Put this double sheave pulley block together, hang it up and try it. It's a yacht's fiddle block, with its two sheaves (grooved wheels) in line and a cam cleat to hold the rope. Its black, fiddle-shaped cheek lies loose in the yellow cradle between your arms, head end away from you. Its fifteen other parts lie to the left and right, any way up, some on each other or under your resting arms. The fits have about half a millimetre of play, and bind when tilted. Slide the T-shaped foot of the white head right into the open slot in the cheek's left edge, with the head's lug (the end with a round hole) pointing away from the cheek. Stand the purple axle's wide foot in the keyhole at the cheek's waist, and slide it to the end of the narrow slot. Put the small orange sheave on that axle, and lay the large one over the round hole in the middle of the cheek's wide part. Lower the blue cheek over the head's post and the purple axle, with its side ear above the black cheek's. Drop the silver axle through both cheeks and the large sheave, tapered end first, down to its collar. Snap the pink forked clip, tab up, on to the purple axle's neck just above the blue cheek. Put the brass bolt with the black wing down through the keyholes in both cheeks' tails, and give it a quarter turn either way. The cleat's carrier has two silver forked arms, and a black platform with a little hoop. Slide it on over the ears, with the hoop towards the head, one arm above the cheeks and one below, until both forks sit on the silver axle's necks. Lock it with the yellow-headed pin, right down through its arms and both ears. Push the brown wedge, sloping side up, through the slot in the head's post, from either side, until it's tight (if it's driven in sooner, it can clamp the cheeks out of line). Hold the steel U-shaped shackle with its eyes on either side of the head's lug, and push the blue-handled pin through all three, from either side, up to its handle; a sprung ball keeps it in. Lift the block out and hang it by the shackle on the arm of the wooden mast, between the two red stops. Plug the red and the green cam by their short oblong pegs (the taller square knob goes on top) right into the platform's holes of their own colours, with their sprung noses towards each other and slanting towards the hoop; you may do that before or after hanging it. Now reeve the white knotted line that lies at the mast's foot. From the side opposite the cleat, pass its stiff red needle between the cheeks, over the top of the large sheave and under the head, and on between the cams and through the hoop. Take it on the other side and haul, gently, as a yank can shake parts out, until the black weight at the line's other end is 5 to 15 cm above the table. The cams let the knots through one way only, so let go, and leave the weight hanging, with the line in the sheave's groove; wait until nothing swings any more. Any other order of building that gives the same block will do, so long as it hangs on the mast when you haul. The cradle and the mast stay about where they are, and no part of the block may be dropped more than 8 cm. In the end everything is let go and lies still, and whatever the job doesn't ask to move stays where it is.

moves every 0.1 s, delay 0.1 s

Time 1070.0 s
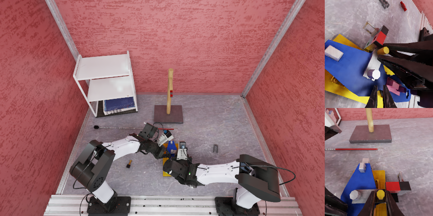C550 R525710342499549587600503500017 L513711336576564491537445425009

L496508499500499504500
R500499497 L496508499499499504500
R499498494 L495508500499499504500
R499498495 L496508500499499504500
R501498496 L496508499499499504500
R500498497500500500488 L496508499499499504500
R500498497500500500488 L496508499500499504500
R500498497500499500495 L496508499499499504500
R500498497 L496508499499499504500
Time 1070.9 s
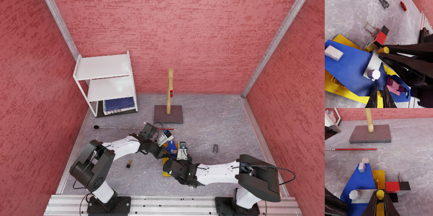C550 R526710342499549587600502500010 L513711336576564491537445425009

R500498497 L496508499499499504500
R500498497 L496508499499499504500
R500498497 L496508499499499504500
R500498497 L496508499499499504500
R499498498 L496508499499499504500
R499498498 L495508499500499504500
L495508500500498504500
L495508500500498504500
L495508500500498504500
L495508500500498504500
L495508500500498504500
L495508500500498504500
L495508500500498504500
L495508500500498504500
R500500499499500500490 L495508500500498504500
R500501499 L495508500500498504500
R501502500498501500490 L495508499499498504500
R501502501 L495508500500498504500
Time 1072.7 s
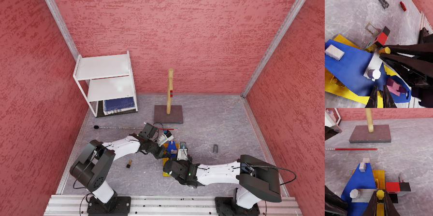C550 R526710342499549587600503500010 L513711336576564491537445425009

R501503501497501499490 L495508500500498504500
R501503501497501499490 L495508499499498504500
R501504501496501498490 L495508500499498504500
R501505500496501498490 L495508500500498504500
R501505500496501498490 L495508500499498504500
